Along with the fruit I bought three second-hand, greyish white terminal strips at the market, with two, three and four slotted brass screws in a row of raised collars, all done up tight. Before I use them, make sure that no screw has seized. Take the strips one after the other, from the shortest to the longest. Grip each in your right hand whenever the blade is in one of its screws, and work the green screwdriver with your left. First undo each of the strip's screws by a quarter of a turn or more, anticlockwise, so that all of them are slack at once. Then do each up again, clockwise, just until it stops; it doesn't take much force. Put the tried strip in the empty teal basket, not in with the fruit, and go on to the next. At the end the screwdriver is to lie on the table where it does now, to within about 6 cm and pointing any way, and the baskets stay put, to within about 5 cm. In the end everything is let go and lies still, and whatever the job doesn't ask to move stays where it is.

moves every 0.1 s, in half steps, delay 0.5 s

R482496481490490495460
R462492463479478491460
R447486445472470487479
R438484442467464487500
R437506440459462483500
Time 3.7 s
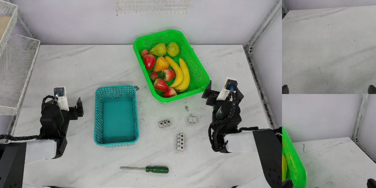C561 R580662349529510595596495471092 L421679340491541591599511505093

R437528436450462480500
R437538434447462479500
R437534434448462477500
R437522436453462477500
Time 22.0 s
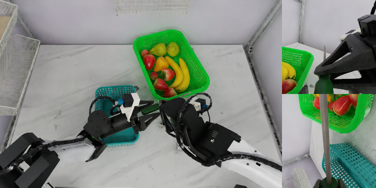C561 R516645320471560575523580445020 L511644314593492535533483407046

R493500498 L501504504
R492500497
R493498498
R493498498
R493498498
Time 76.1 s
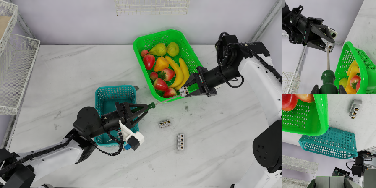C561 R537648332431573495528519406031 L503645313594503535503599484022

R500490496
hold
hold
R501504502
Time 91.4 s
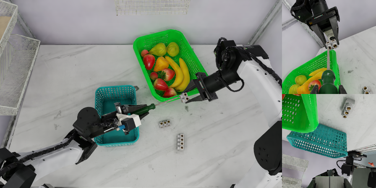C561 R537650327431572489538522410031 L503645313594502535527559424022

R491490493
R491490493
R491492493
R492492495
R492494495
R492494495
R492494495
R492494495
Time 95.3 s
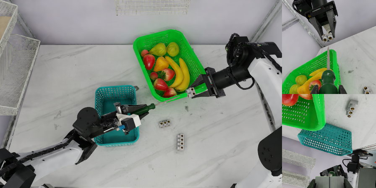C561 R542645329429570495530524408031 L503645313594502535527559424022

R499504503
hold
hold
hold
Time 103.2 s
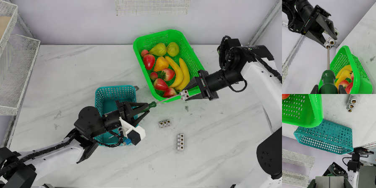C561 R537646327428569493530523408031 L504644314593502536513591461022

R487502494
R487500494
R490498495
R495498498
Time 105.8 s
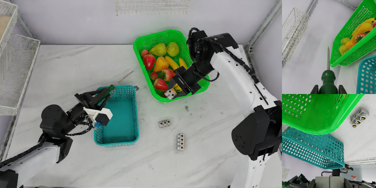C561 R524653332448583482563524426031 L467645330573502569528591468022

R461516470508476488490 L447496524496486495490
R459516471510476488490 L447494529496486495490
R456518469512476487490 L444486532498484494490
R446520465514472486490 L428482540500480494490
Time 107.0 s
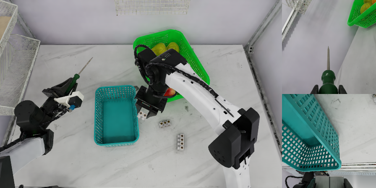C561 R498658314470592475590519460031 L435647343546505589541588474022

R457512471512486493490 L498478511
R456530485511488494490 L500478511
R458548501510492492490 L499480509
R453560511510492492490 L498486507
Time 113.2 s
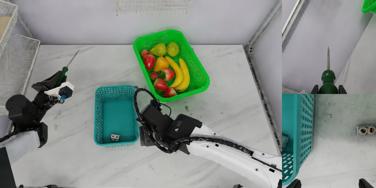C561 R511673300482592535598512519072 L426645348537503593546586479022

R518492549548504508500
R504478550545504511500
R499472548541504512500
R495468543537504512500
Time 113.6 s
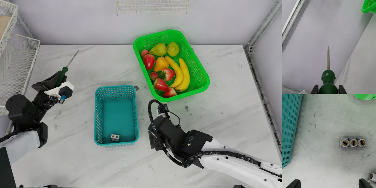C561 R517678304483585550597506524072 L426645348537503593546586479022

R495468538532504511500
R496470536530504510500
R497472533528506511500
R499476530525506510500
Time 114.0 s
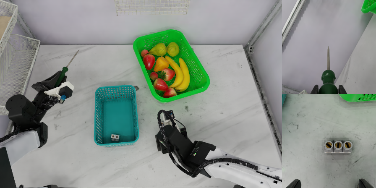C561 R523685306485578561597499525072 L426645348537503593546586479022

R500478528525506510500
R497476527521506509500
R494476524518504508500
R490472523516504509500
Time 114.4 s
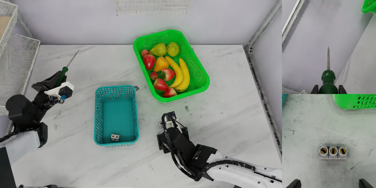C561 R525686308484572567597497526072 L426645348537503593546586479022

R491474521514504508500
R492478518512506508500
R494478517511506507500
R493482515511506507500
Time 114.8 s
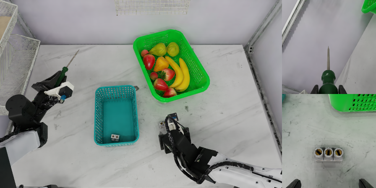C561 R526687309484568571597496526072 L426645348537503593546586479022

R493486511508504505500
R494490507504502505500
R496494501
R497498499
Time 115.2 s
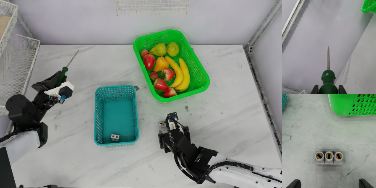C561 R526685310483566573597497525072 L426645348537503593546586479022

R497498499
hold
hold
R494516513
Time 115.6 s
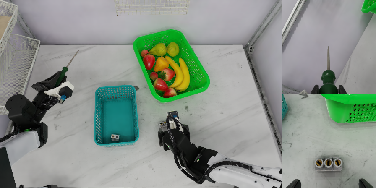C561 R525684311484563576597497523072 L426645348537503593546586479022

R492530524
R490540530
R487534528
R481512524504496505500
R481506522504494505500
R482504522503494503500
R484508521501494502500
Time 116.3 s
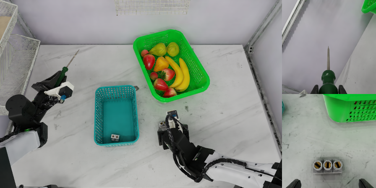C561 R526688314486564575598497521072 L426645348537503593546586479022

R484508519501494502500
R482508520501494502500
R484510519501494502500
R485508516501494502500
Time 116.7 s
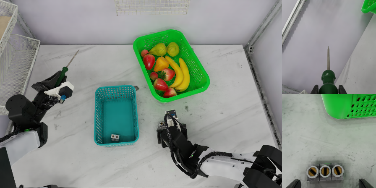C561 R525692316486564576598497520072 L426645348537503593546586479022

R486502514501494502500
R486498509501494502500
R488500507501494502500
R488500507500494500500
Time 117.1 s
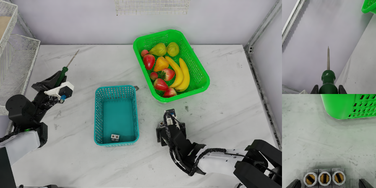C561 R525694318486564576598498520072 L426645348537503593546586479022

R489500506500494500500
R491500505
R494500502
hold
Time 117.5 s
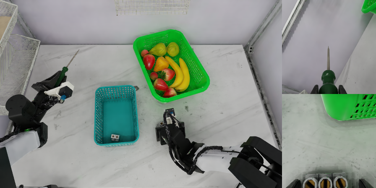C561 R524694319485563576598498520072 L426645348537503593546586479022

hold
hold
hold
R500500500500500500460
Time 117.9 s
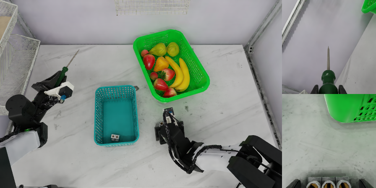C561 R523694319483563576597498523072 L426645348537503593546586479022

R500500500500500500460
R500500500500500500460
R500500500500500500460
R500500500500500500460
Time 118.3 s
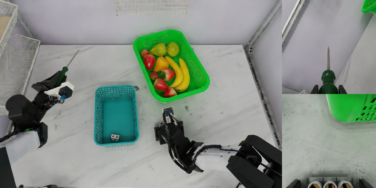C561 R523694319483563576597498523072 L426645348537503593546586479022

R500500500500500500460
R510472492494496489490
R519442482486492480490
R529436470480486469490
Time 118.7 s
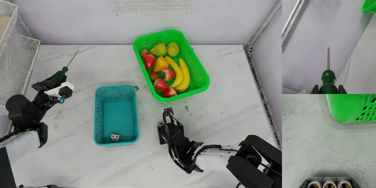C561 R523694319483563576597498523047 L426645348537503593546586479022

R539446462473482461490
R552488446463480452490
R563514434455478444490
R564514431454478447490
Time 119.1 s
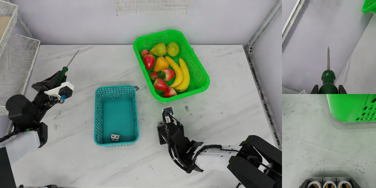C561 R523692319484565574597496525047 L426645348537503593546586479022

R562502432458476450490
R559496435457476454490
R561496434458476456490
R560502432456474457490
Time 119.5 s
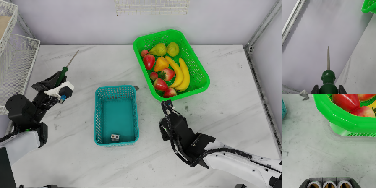C561 R526681317488573567593485533047 L426645348537503593546586479022

R562504432454474457490
R561508430451474461490
R561512430449474461490
R564522427447474462490
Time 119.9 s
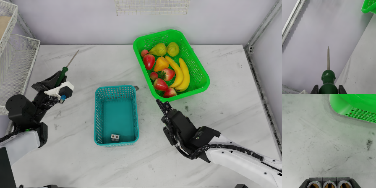C561 R530680312496584555586474545047 L426645348537503593546586479022

R563526423445472463490
R563528423444472465490
R561526424443474468490
R561526424442474471490
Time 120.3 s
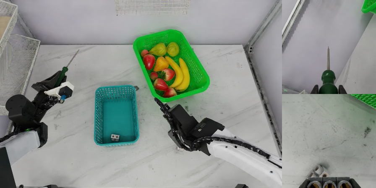C561 R536679307505591540575470559047 L426645348537503593546586479022

R560526422441474473490
R557528425444476476490
R552526429449478479490
R546522434454482481490
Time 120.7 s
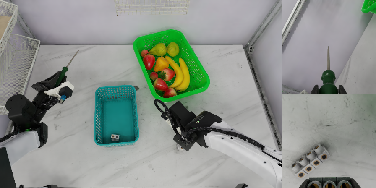C561 R542683301514596522563474573047 L426645348537503593546586479022

R541514440459486483490
R536512444467490485490
R535510446472492487490
R532512449474494486490
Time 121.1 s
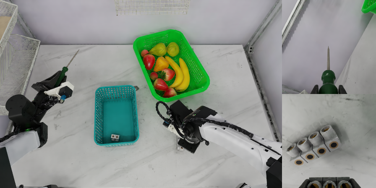C561 R548688295523597503552486584047 L426645348537503593546586479022

R534516449474496486490
R533520447474496486490
R533518447474496488490
R532510449477498490490
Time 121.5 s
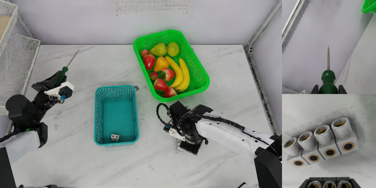C561 R550691293525597496547492588047 L426645348537503593546586479022

R531506452479498489490
R529502453479500489490
R529502453479500489490
R530502450479500489490
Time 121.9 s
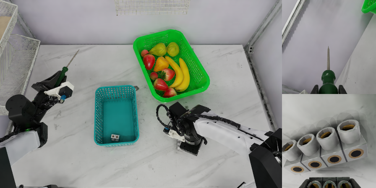C561 R551694292526596493545494589047 L426645348537503593546586479022

R531500452479498489490
R528498455481498488490
R523496464483500489490
R515496473488500492490
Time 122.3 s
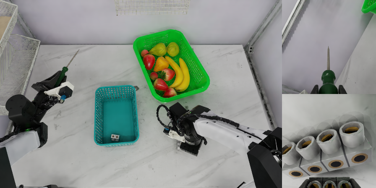C561 R551694292526596493545494589047 L426645348537503593546586479022

R512496481492500495490
R507496489
R502498495
hold
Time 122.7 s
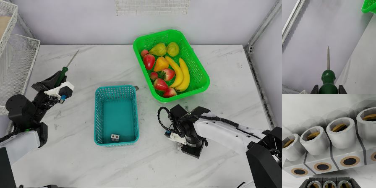C561 R553695289529595488544498590047 L426645348537503593546586479022

hold
R499500503503500501526
R499500503503500501526
R499500503503500501523
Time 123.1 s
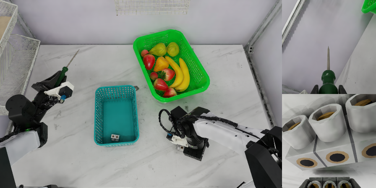C561 R554695286531594484544500590047 L426645348537503593546586479022

R497498503
R497498503
R497498503
R499484503509500514500
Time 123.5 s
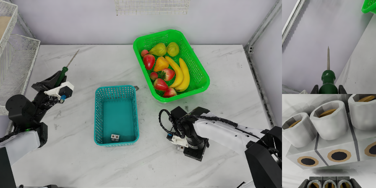C561 R555695286532594484544501590071 L426645348537503593546586479022

R501470502515500529500
R500458504522500541500
R497456508524498547500
R492460507522496547500
R491462505521494545500
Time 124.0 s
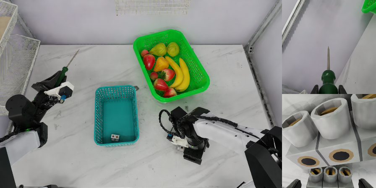C561 R555694286531594484544500590071 L426645348537503593546586479022

R488476509515494533500
R485488510508492521500
R484500508502492512500
R488504509501494508500
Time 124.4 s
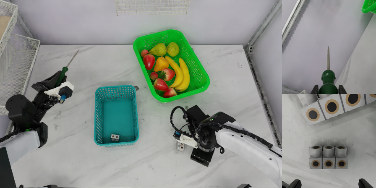C561 R557687285514599495547498588071 L426645348537503593546586479022

R491504510502496506500
R492502512
R492502512
R495502508
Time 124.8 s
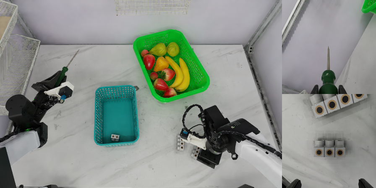C561 R557683285499600501546499589071 L426645348537503593546586479022

R496500506
R499498503
hold
hold
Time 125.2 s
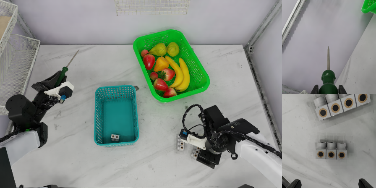C561 R556683285497600501544500590071 L426645348537503593546586479022

hold
R495518504501506502500
R489534506501510504500
R485544506502512506500
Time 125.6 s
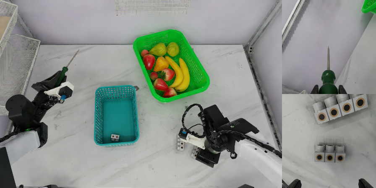C561 R556683285496600502544500590071 L426645348537503593546586479022

R484542508504514505500
R485524512507512506500
R487520511506508504500
R488518509503506503500
R491522505
R493522503
